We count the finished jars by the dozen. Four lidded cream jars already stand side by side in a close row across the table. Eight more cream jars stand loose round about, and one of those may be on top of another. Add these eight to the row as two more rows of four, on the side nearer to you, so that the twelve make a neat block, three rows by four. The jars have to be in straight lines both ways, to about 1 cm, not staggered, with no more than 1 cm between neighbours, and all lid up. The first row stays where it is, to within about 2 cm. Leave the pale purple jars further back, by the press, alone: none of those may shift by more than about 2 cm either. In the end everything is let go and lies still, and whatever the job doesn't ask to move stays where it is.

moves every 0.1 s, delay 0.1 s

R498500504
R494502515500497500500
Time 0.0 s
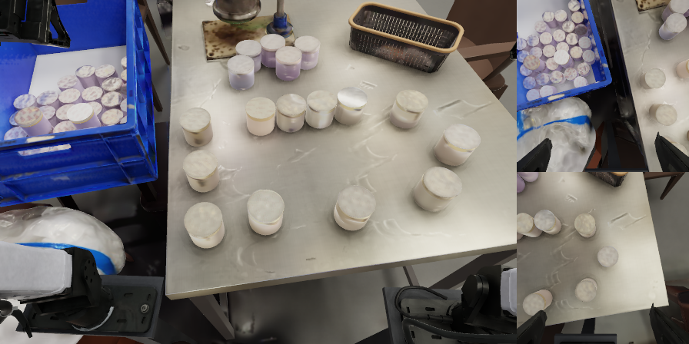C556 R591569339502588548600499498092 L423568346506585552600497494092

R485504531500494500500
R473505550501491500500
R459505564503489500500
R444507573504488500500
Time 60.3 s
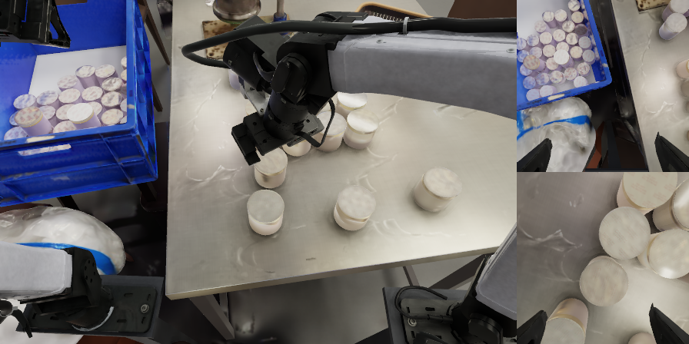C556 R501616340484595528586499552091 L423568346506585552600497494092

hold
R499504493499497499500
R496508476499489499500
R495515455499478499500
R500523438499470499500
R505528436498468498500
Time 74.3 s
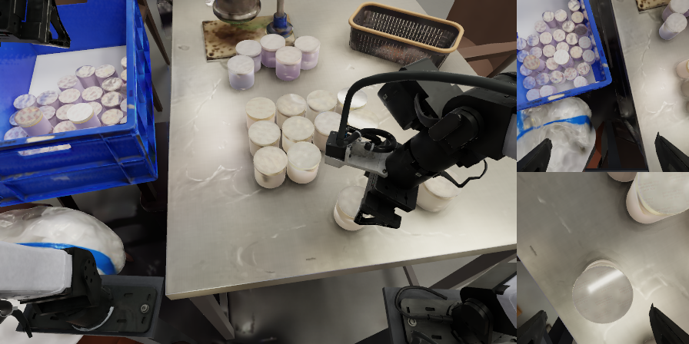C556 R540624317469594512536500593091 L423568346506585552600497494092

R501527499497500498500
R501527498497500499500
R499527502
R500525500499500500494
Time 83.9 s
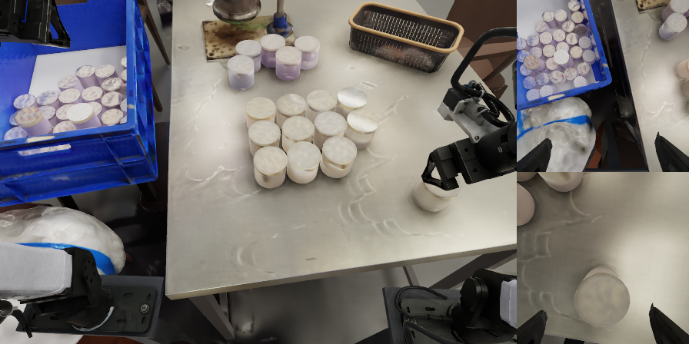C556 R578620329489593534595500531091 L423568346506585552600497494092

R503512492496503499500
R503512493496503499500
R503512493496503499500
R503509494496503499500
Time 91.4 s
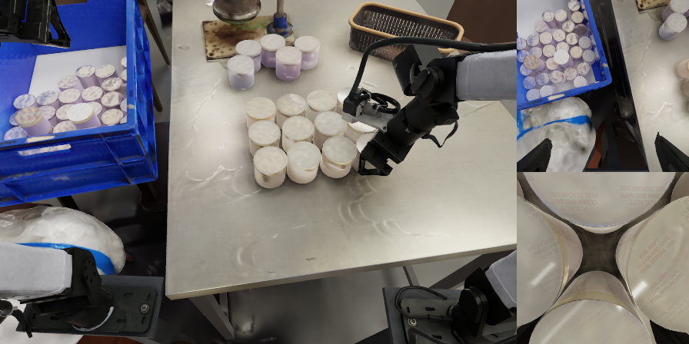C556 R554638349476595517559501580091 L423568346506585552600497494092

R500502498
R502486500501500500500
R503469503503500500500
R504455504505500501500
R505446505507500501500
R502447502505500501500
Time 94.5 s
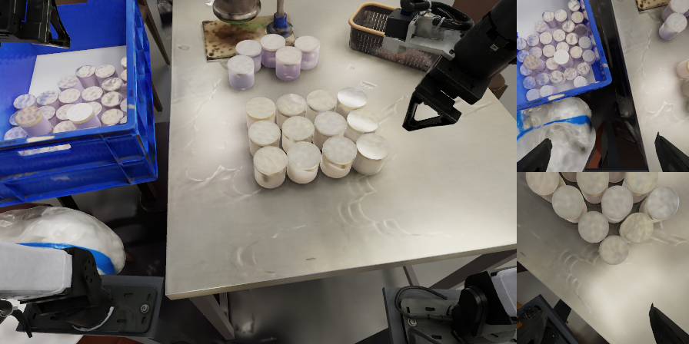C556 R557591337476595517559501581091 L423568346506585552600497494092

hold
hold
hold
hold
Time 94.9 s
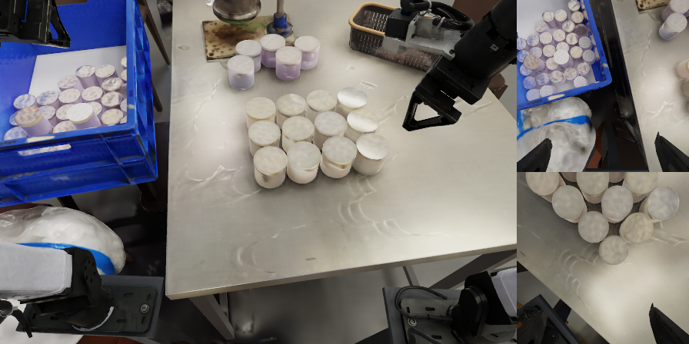C556 R557591337476595517559501581091 L423568346506585552600497494092

hold
hold
hold
hold
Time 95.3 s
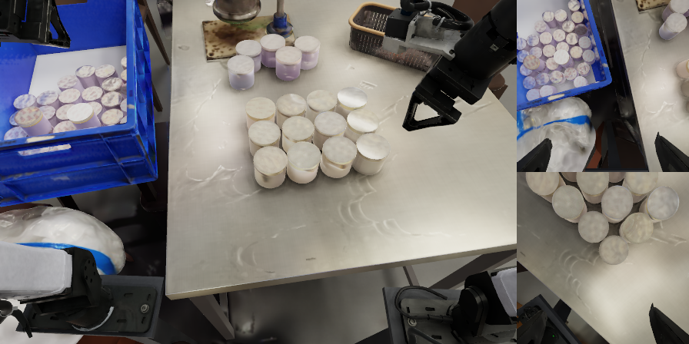C556 R557591337476595517559501581091 L423568346506585552600497494092

done
